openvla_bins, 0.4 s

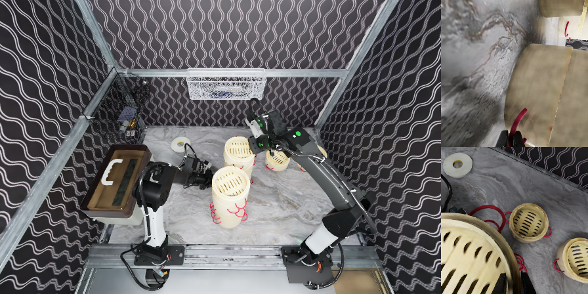R 133 -19 765, -30 0 95, 88 -37 28, 14. L -9 185 959, 88 23 42, 47 -60 -65, 6. Camera 895, 0 -62 -79

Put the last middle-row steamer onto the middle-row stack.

128 130 128 127 132 125 0 128 128 128 128 128 128 13
